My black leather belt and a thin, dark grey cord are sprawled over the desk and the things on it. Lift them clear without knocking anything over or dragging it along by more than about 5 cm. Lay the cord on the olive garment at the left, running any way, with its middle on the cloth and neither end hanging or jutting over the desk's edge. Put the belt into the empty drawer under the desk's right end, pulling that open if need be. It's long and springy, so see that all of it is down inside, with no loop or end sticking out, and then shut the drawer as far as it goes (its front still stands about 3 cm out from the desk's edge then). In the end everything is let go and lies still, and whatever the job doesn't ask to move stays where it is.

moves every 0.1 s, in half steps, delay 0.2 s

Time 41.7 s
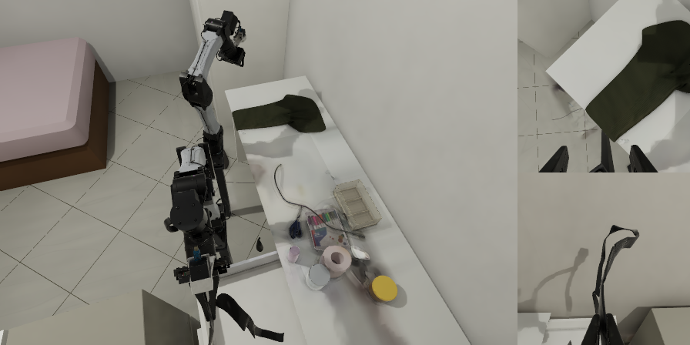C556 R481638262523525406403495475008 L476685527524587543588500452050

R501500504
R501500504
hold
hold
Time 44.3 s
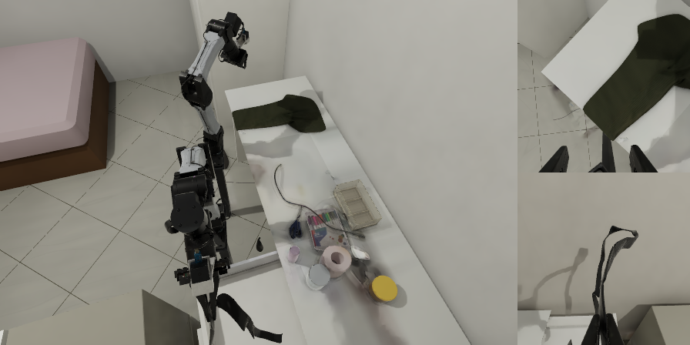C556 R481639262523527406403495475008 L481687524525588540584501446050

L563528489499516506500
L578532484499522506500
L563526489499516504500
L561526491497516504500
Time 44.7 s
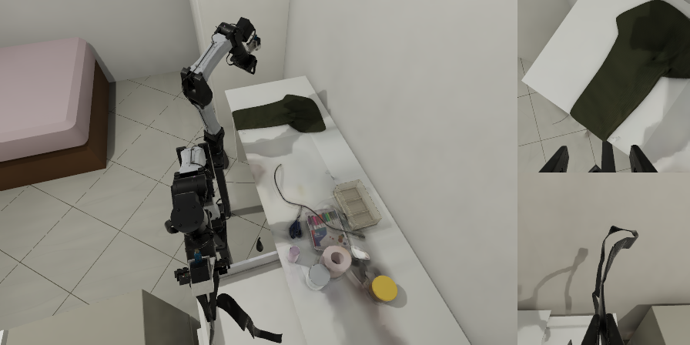C556 R481639262523527406403495475008 L492691520527590535577502436050

L565526488497516504500
L579532480497522506500
L564524485499518504500
L562522483499518504500
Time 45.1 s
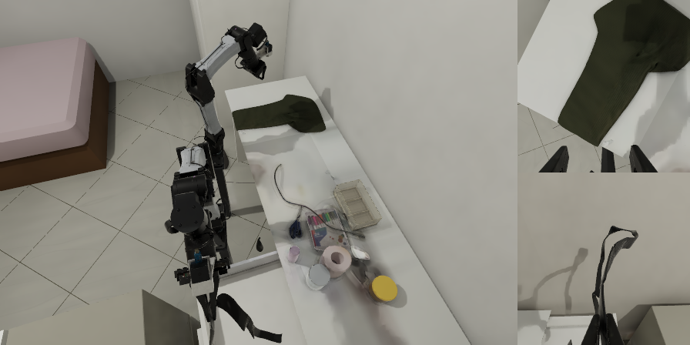C556 R481639262523527406403495475008 L502696517528591529569502427050

L563522479499518504500
L575528469499524504500
L563520477500520502500
R500528500504500501493 L560516475500518502500
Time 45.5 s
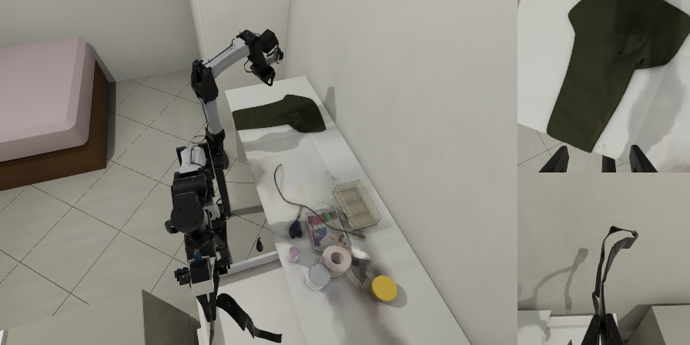C556 R481639262523527406403495475008 L511700514528593524561503421050

R500560500508500501493 L561516467500520502500
R500588500512500502493 L573520457500526502500
R501572496510500502493 L560514464500522500500
R501564492506500501493 L556514464500520498500
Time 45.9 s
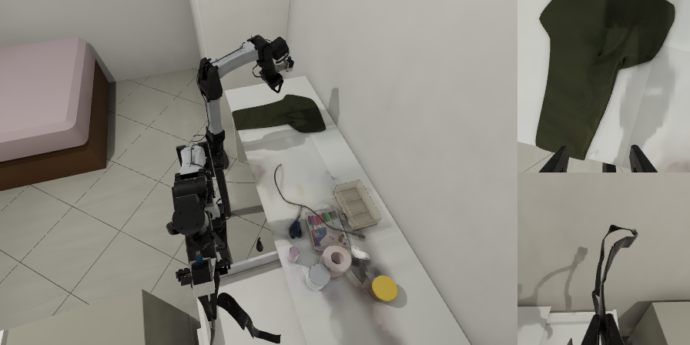C556 R481645263523530407403495475008 L522706507527595518549503413050

R501562492504500501493 L557512458502520498500
R501578496506500501493 L565518445502524498500
R501560496 L555516455500520500500
R501560494504500501493 L551518455500518500500
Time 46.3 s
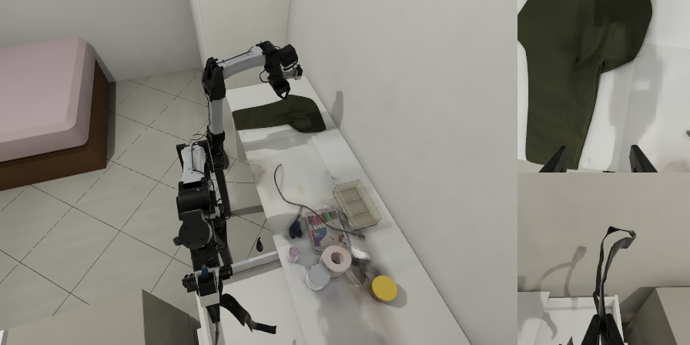C556 R481658263522537410404495474008 L530710500527595514539503408050

R501564492504500501493 L548516450500520498500
R501578494506500501493 L554518437502522498500
R501566494 L547514446500518498500
R501566494506500501493 L542520447500518500500
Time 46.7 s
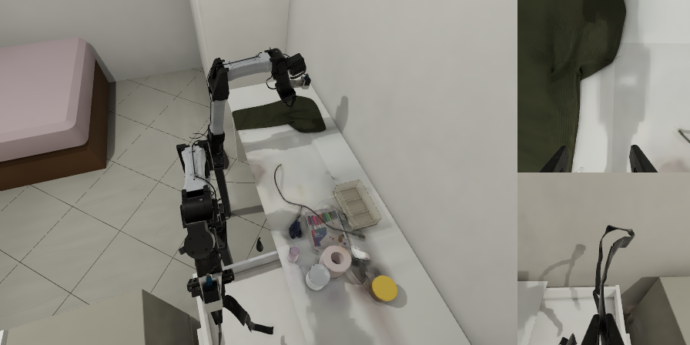C556 R481669264522542412404495474008 L537714491528596511528503404050

R501566496504500501493 L543522445500518500500
R500578498506500501493 L547522433500520500500
R500564498 L540518440500518500500
R500566498506500501493 L541518443500516500500
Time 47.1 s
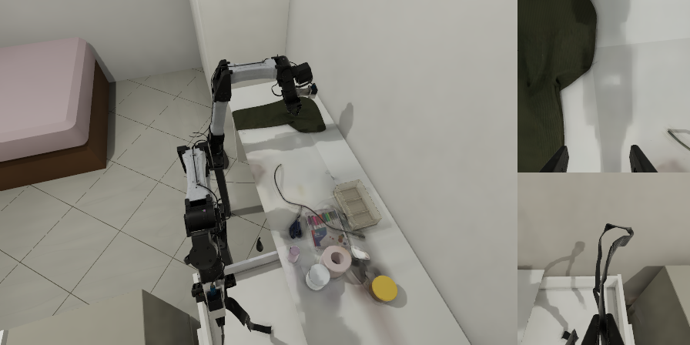C556 R481681264521547414404496474008 L543717481528596507517503402050

R500572500508500501493 L543516443500516498500
R500588502510500502493 L549518432500520498500
R499574504510500502493 L542514441500516498500
R499574504512500502493 L538514440500516500500
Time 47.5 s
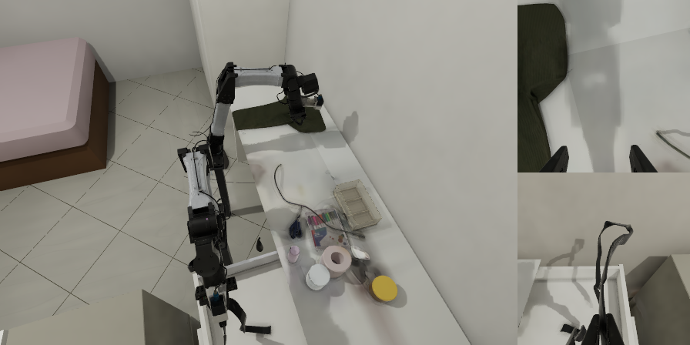C556 R481692264521551417404496473008 L549721471526596504506503400050

R497574506514500503493 L536512438500518500500
R497592507517500505493 L540516426500520500500
R497586507517500505493 L532514437500518500500
R496592509521500506493 L527516434500518500500
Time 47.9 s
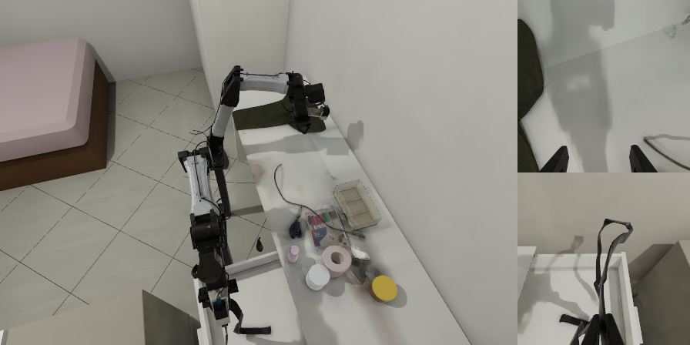C556 R481703265520556420404496473008 L554725461526597501496503400050

R496600511525500507493 L523514431498520500500
R495616517531500508493 L525516419498524500500
R493604517529500507493 L523514431498520500500
R492604521529500507493 L518514428500520500500
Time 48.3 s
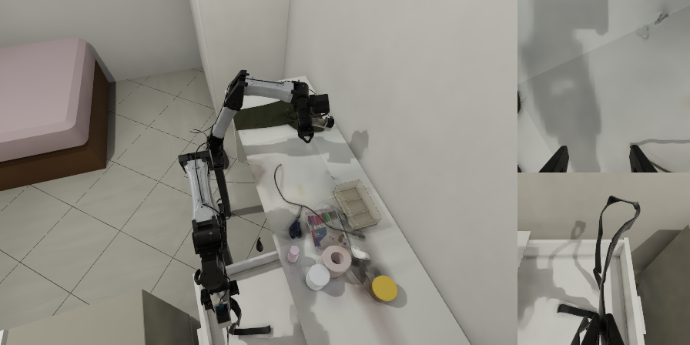C556 R480713266519563424404496473008 L557728450525597499486502401050

R492608523531500508493 L512514425498520500500
R491622529535500509493 L512514413498524500500
R491608527531500508493 L510512425498520500500
R489606528531500508493 L506512424498520500500
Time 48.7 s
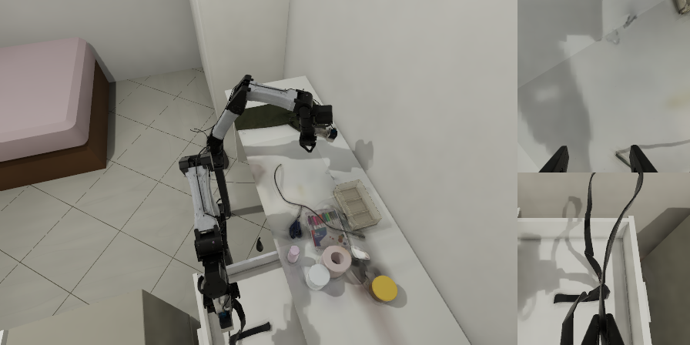C556 R480724268517571432404497472008 L559731439524597497476503403050

R489606526531500508493 L500512425498520500500
R489620526535500509493 L498512412496522499500
R491608529533502508493 L500510425496520499500
R490608531531502508493 L496510422496520499494
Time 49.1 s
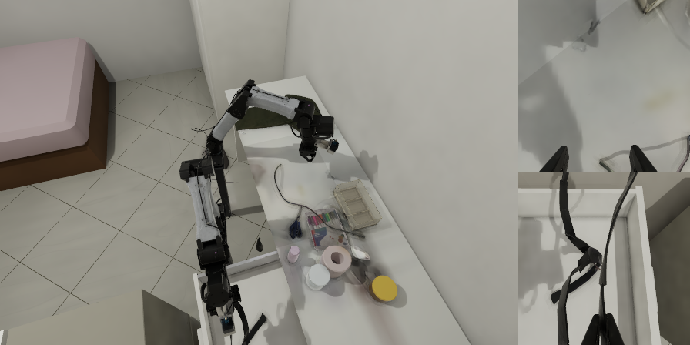C556 R480736269515579440404497472008 L559733427523597494467502406050

R490606531531502508493 L492510421496520499494
R490620531533500508493 L488510412498522500500
R489606535531500508493 L490508423498520500500
R489606535531500508493 L488510421498520500500
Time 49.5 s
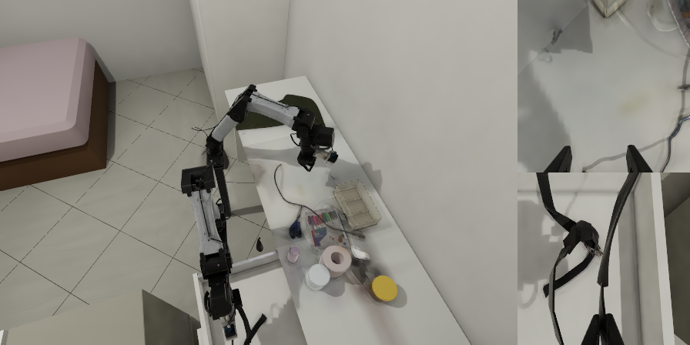C556 R479747270513584448404497472008 L557734417522597492459502409045

R488606532531500508493 L488510422498520502500
R490616531535500509493 L487510416496520501500
R488600532531502508493 L487510426498518502500
R491582529527502507493 L482512436497516504495
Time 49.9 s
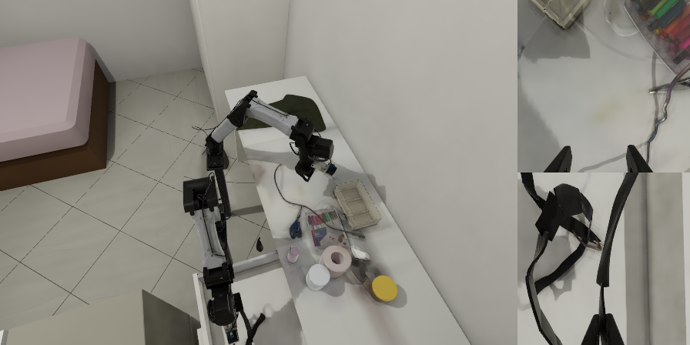C556 R479762271510591459404498471008 L555736403522597489449502414045

R492566521521502506493 L486510446497514504495
R492564519521500506493 L486508453499514504500
R491562525523500506493 L488508457499512504500
R490556531523500506493 L487508463499512504500
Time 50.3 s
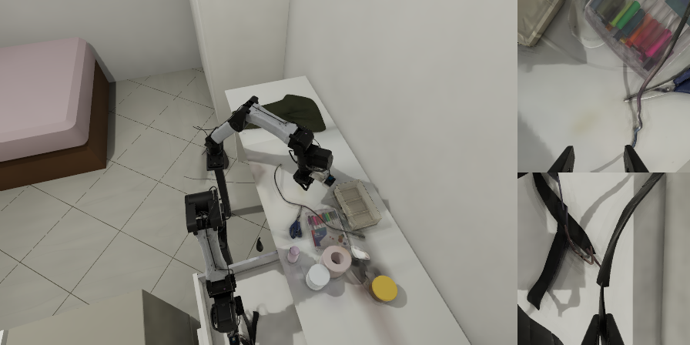C556 R479772272509594467404499471008 L553737393522597486442501418041

R490550531522500504493 L485510469501510504500
R490546533520500504493 L487510473501508504500
R490546533519500506493 L488508475501508504500
R488546532519502506493 L488508475501508504500
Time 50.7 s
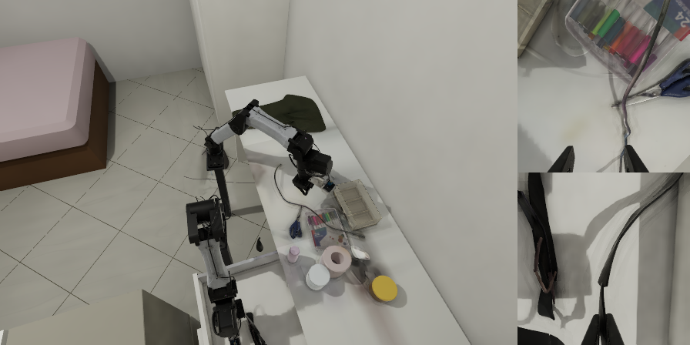C556 R479777271508595471404499471008 L552738388521596485439501421041

R488546530519502506493 L488508477501508504500
R490540533519500506493 L489508482501508504500
R490534533518500503493 L488508488501506504500
R489530535518500503493 L492508490501504504500
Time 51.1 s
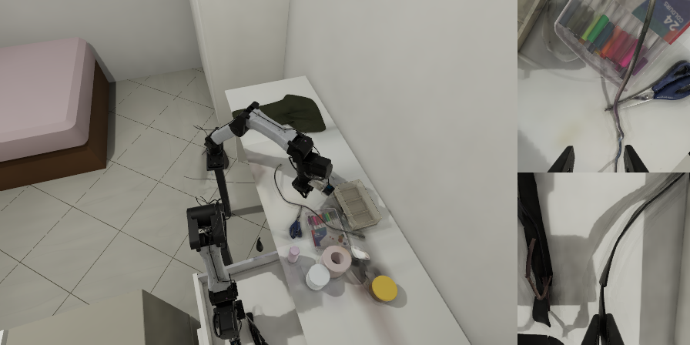C556 R479780271507596473404499471008 L552738385521596484437501422041

R489528535517500505493 L491506492501504504500
R487528534517502505493 L491506492501504504500
R487530536517502505493 L491506492501504504500
R489526537516500503493 L493506493
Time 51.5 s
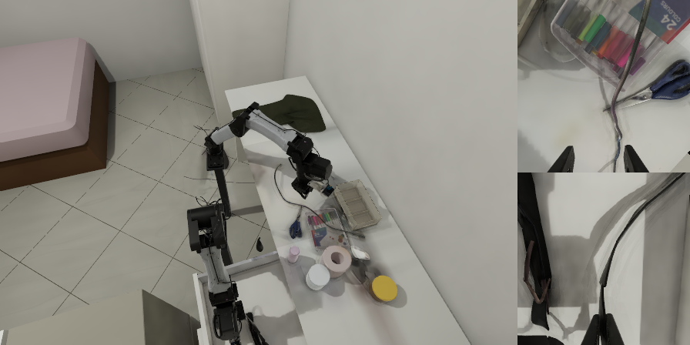C556 R479781271507596473404499471008 L551738385521597484437501423041

R490520531514500503493 L494504497
R491512525510500502493 L496502499
R494510519508500501493
R497508516
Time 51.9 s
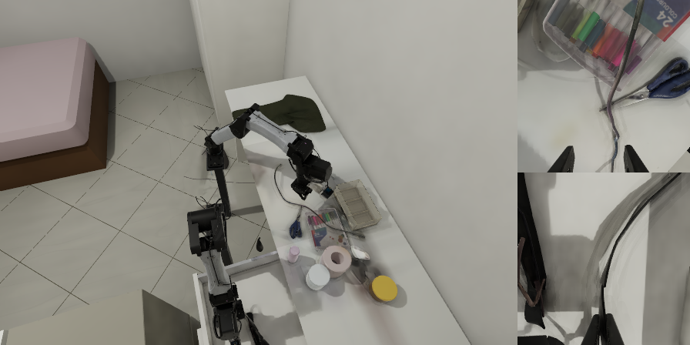C556 R478783273506597477404499472008 L551739384519597484435501424041

R498506512
R499504506
hold
hold
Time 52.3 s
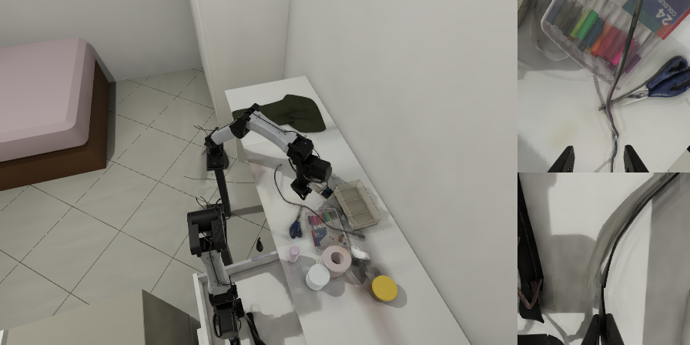C556 R478784275505598480404499472008 L550739384519597484435500424041

hold
hold
hold
hold
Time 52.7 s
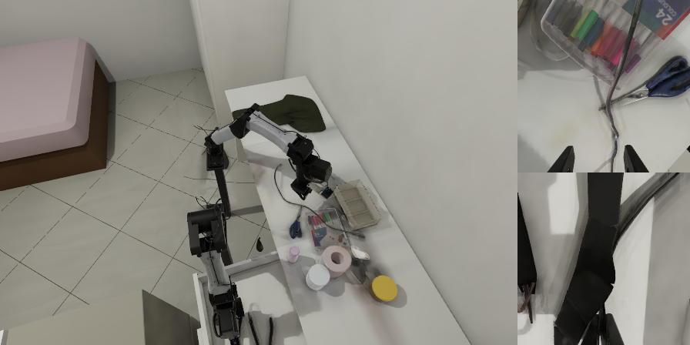C556 R478784275505598481404499472008 L550739384519597484435500424041

hold
hold
hold
hold
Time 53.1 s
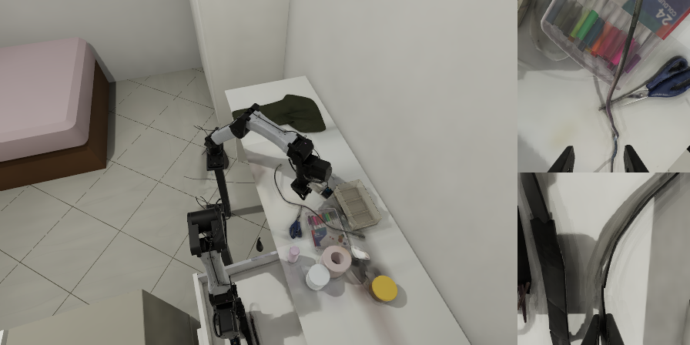C556 R478784275505598481404499471008 L550739384519597484435500424041

hold
L509522483498508500500
L516540470498516500500
L521550463496520497500
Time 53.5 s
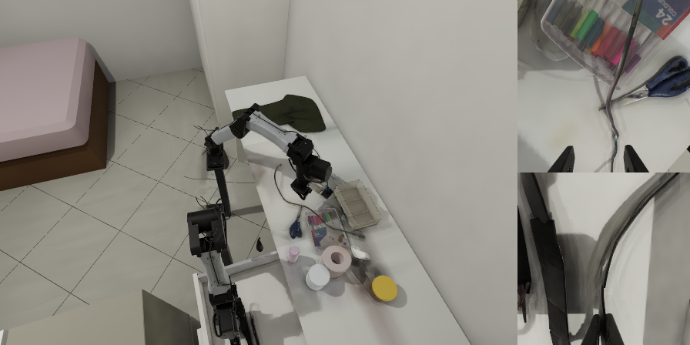C556 R478784275505598481404499471008 L550739384519597484435500424041

L521554463498520498500
L517544464496516497500
L516532468497514495500
L516524470495512495500
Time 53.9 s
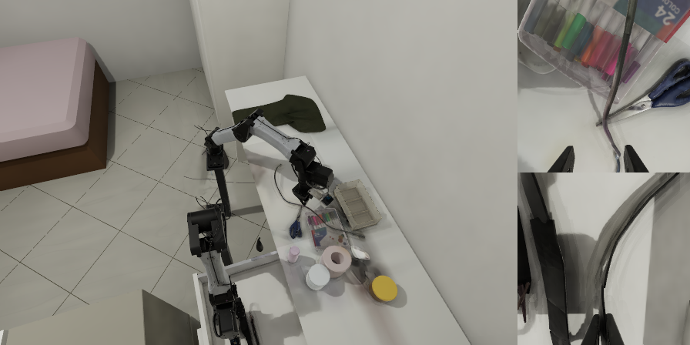C556 R478784275505598481404499471008 L552746381516597483429500429041

L512516478497508495500
L512516480496506497500
L509518483
L509522483
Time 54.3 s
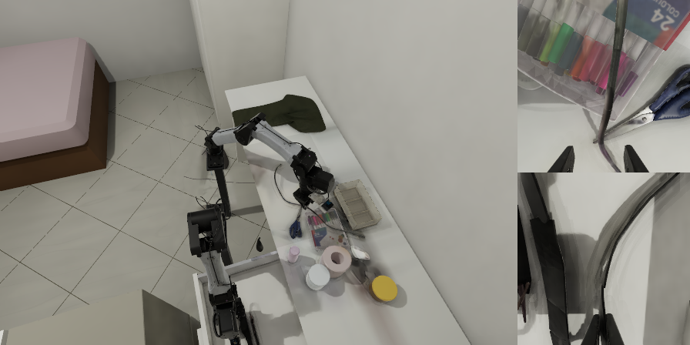C556 R478784275505598481404500471008 L553750378516597482426500433041

L507524485
L507524485
L507520487
L504516489
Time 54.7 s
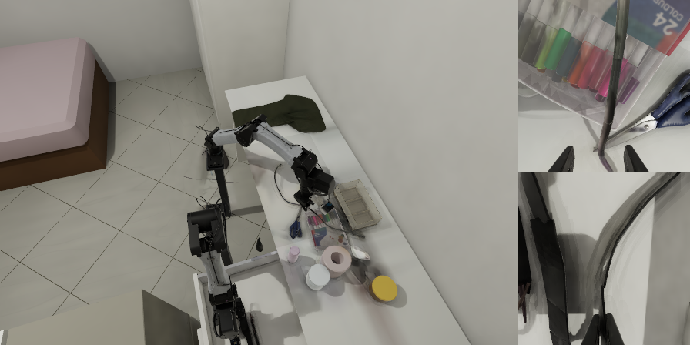C556 R478784275505598481404500471008 L554752377517597481426500433041

L504512491
L502510490498502498495
L502510490498502498495
L501510492498502500493
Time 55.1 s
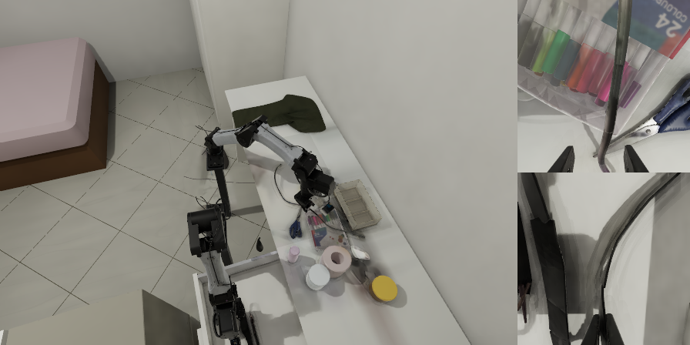C556 R478784275505598481404500471008 L555753377517597481426500433040

L499512496500500500493
L496512499502500502493
L496512501502500502493
L495510503502500502493
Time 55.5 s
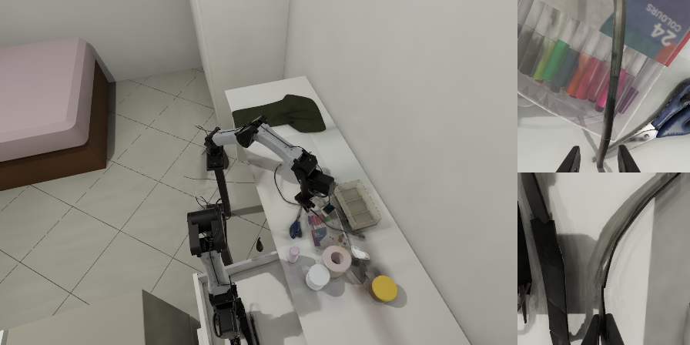C556 R478784275505598481404500471008 L556753375518596480425500434030

L497506504502500502493
L500500502500500500493
L500498500500500500493
L500496500500500500493
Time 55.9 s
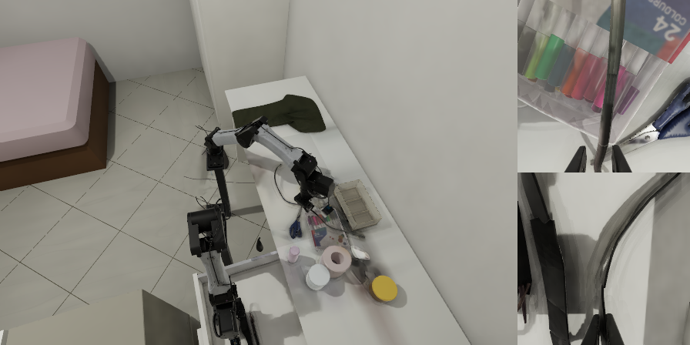C556 R478784275505598481404500471008 L555754375517597480425500434021

L500496500500500500493
L502498500500500500494
L500498500500500500495
L500496500500500500495
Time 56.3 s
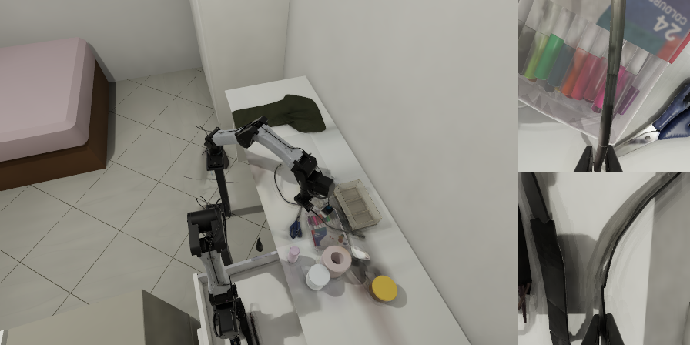C556 R478784275505598481404500471008 L555755375517597480425500434012

L500496500500500500495
L502496500500500500495
L502496500500500500495
L502498500500500500495
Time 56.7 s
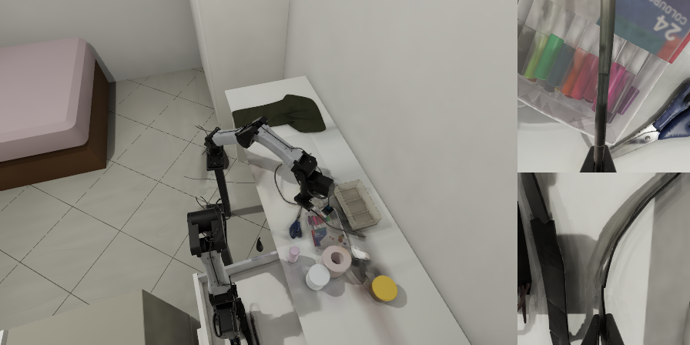C556 R478784275505598481404500471008 L555755375517597480425500434005

L502498500500500500506
hold
hold
hold
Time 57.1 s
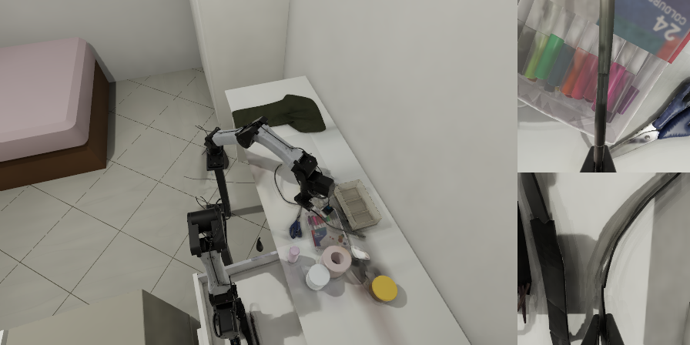C556 R478784275505598481404500471008 L555754375517597480425500434005

hold
R500498500500500500525 L502470500495500495500
R500498500500500500525 L502438500490500490500
R500498500500500500518 L502428500488498488500
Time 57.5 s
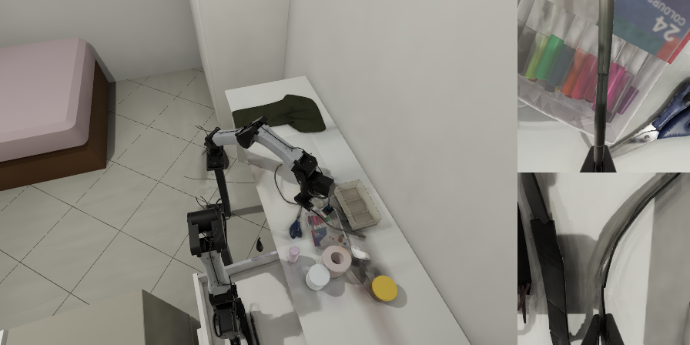C556 R478784275505598481404500471008 L555754375517597480425500434005

R500456500 L509392508481502482500
R500412500 L519362516476506477500
R498370498 L538346538472516476500
R498348491 L552346561472524476500
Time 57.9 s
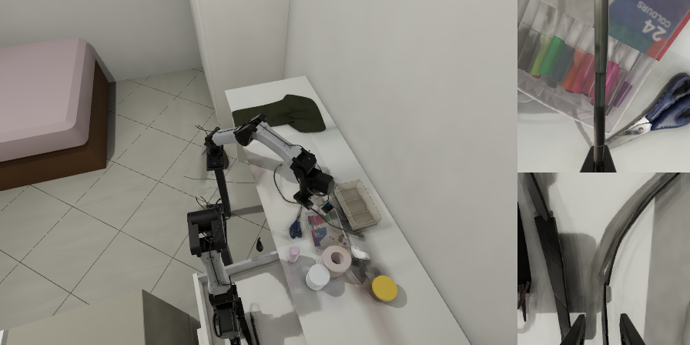C556 R478784275505598481404500471031 L554751376517596479425499434005

R484352497496500497500 L550354579475526479500
R472368511501500494500 L539358587479524482500
R455380514497502485487 L514360588483518485500
R450382505490500478487 L498358585485510485500
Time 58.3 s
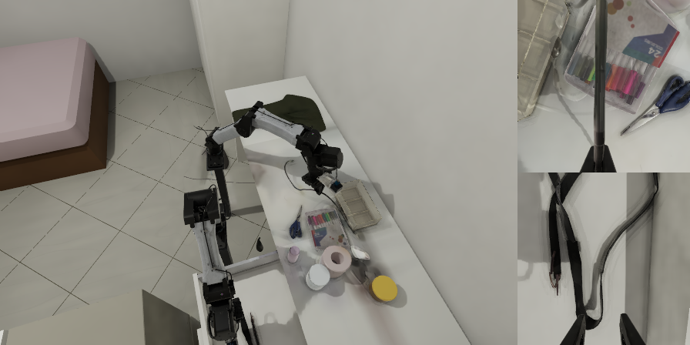C556 R477760270507596474404500472031 L564732386524590465420498440005

R454392497484498475484 L481378582488504490500
R465402489482494474491 L475392579489500492500
R476412489484492477495 L472408574491498492500
R478414488482492476490 L471424568495490495500
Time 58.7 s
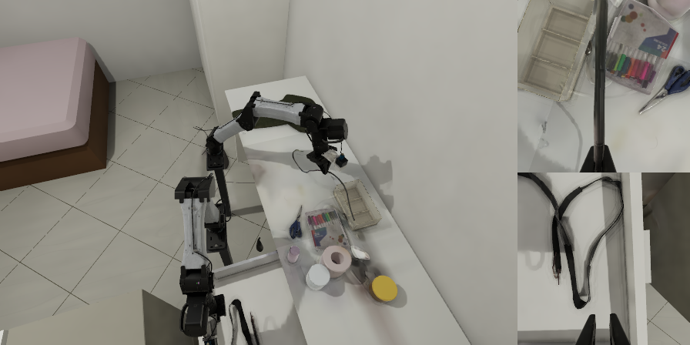C556 R467742269515594468403507477012 L567717400527587459418498442005

R476410485480494476490 L470438564498482498500
R476406485478494476500 L469450559502476502500
R492428490483492483500 L468456571505468505500
R506454499488492488500 L467460588507460507500
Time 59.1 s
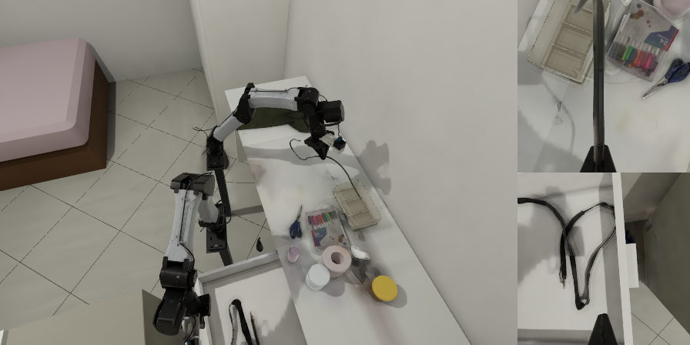C556 R460731266524589460404516477000 L565709410530587460421498438005

R517476507493490493500 L468464582507462505500
R515480507495492495500 L466464585507462503500
R513482505494494497500 L465466579507464503500
R511482504494496497500 L465468577506464503500
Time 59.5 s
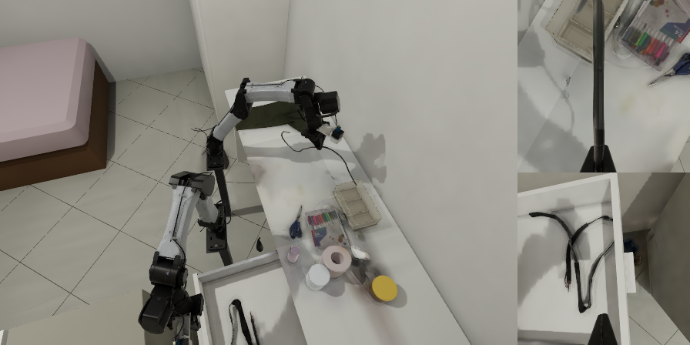C556 R458726264529585457405520476000 L562707421531589467432497427005

R510482502 L475470558504472501500
R506488501 L476474551504476499500
R504496501 L476476542504478499500
L475476544504480499500
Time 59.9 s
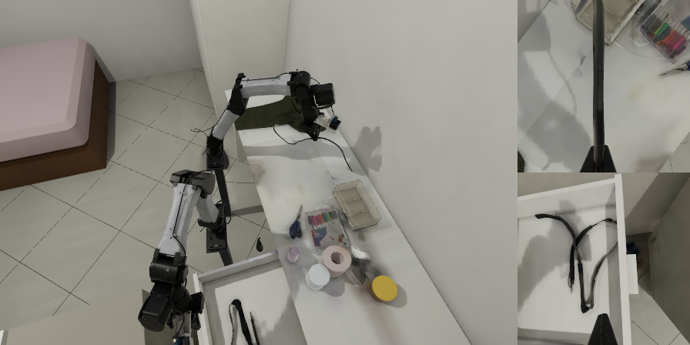C556 R459724265531584456406521474000 L559705430532591474443497418005

L478470543505480497500
L480470539503482496500
L480474533503484496500
L478476530502486498500
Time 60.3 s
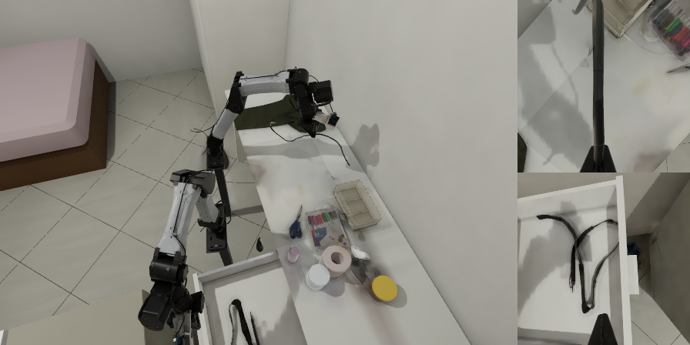C556 R459724265531584455406521474000 L557705435532592478448498414005

L478476532502486498500
L480474531503486496500
L481474527503488496500
L482474519503490494500
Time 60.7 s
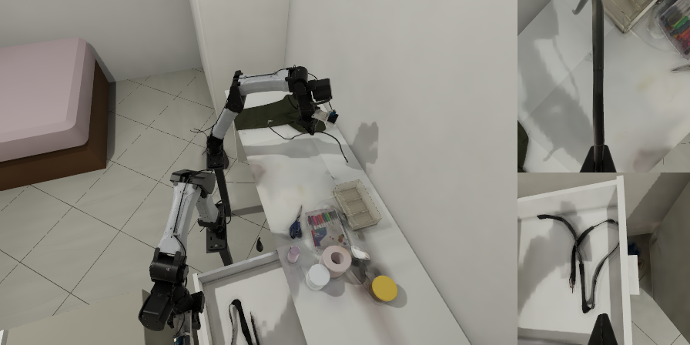C556 R459724265531584455406521474000 L557705437531593480452498413005

L483474515501492494500
L485476514501492494500
L486474512501492494500
L488476512501492494500
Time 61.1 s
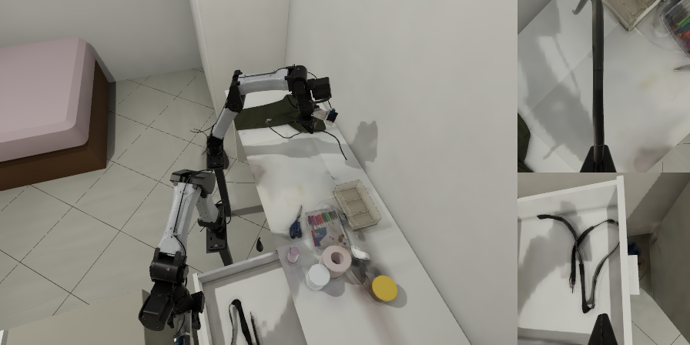C556 R459724265531584455406521474000 L556705439531593482454498411005

L490478510501494494500
L495486507
L501496504
L504504501
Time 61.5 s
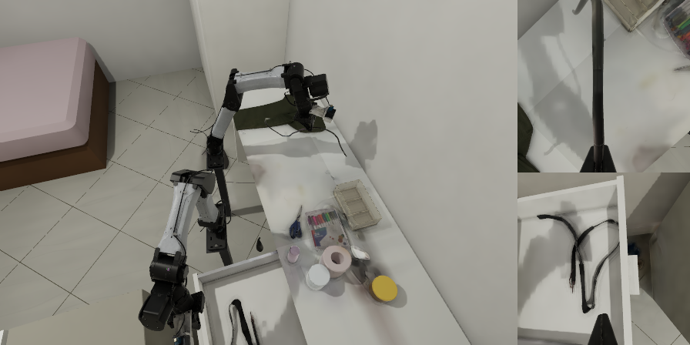C556 R459724265531584455406521474000 L554702440534593483456500410005

L504506501
L504506499
L504506499
L504506499
L504506499
L504506499
L504506499
L504506499
L501508529500484502500
L499512561500468502500
L498510557500470502500
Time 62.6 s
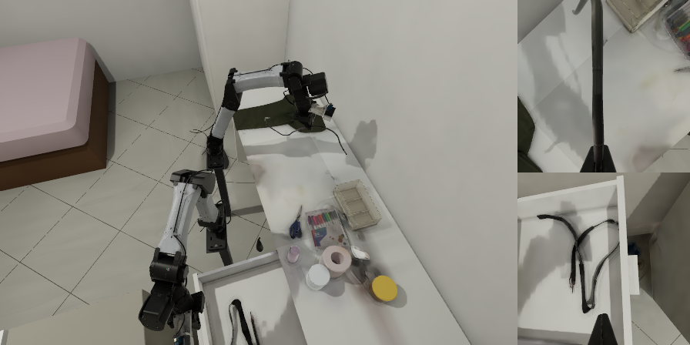C556 R459724265531584455406521474000 L554701441535592484457500410005

L494498566500464498500
L491480568500460492500
L491476549500468492500
L489476561500464492500
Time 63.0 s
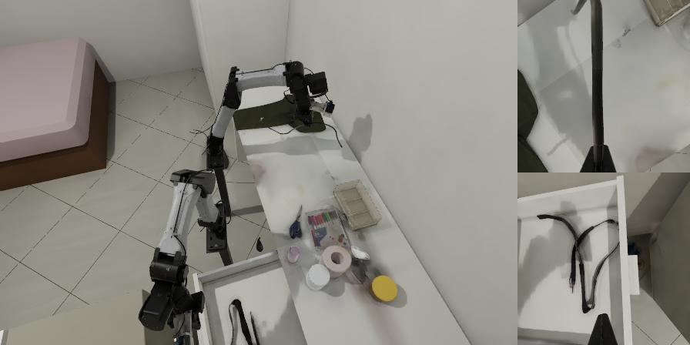C556 R459724265531584455406521474000 L554707451532594490473499404005

L489478569501458492500
L488480555501468494500
R484528497512498510500 L489480561501464494500
R471556494523496520500 L489482561501462494500
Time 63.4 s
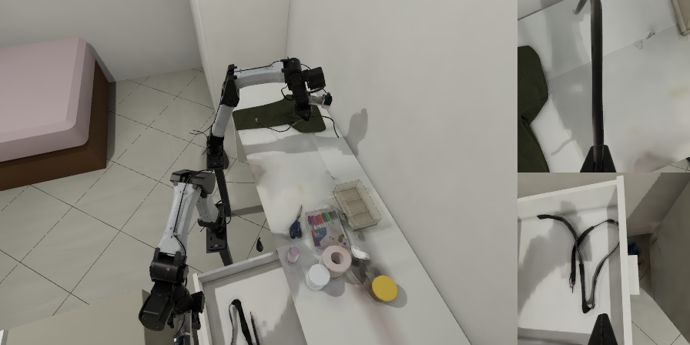C556 R459724265531584455406521474000 L553707459533594494488498401005

R469558494525496521500 L488484553501466494500
R462570495530496524500 L487486561503462494500
R460568499531494528500 L488484563503460494500
R464556497526494525500 L488482553503466494500
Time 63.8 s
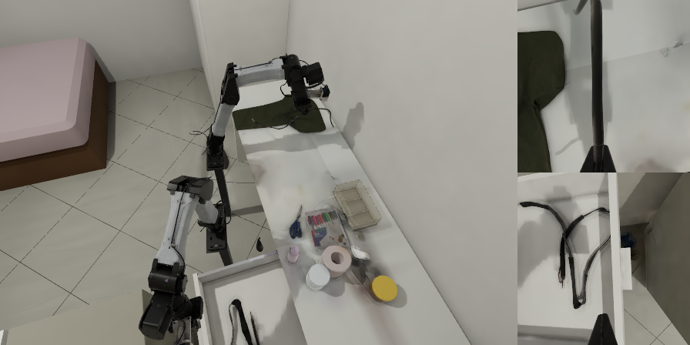C556 R456731264526589464405517475000 L553708471533595502509499400005

R461564501530494526500 L489486559503462494500
R459570502533494529500 L490490563503458496500
R464558499528494524500 L492492551503464496500
R469570504527494521500 L495496558503464496500
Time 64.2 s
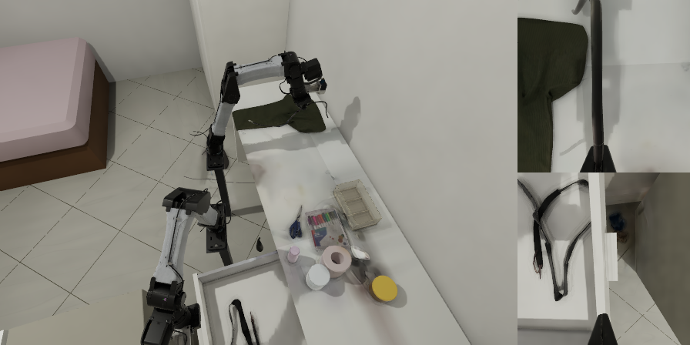C556 R451740263515596476404509475000 L552709480532594508527499404005

R472574509525496519500 L499502561503462496500
R475572505521496518500 L501506561503464496500
R485582503516496513500 L504510564504464499500
R494584501507498507500 L505508560505464497500
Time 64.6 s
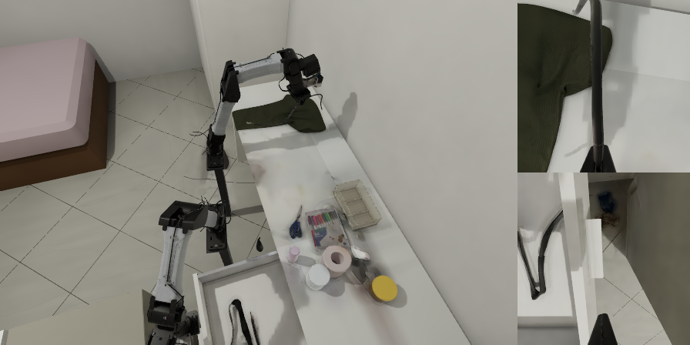C556 R447751263506599489404503473000 L550709489530594514545499411005

R499594504503498505500 L507508560505464497500
R500578508 L504500545505472497500
R528556511 L506500546505472497500
R554534514 L505500548505470495500
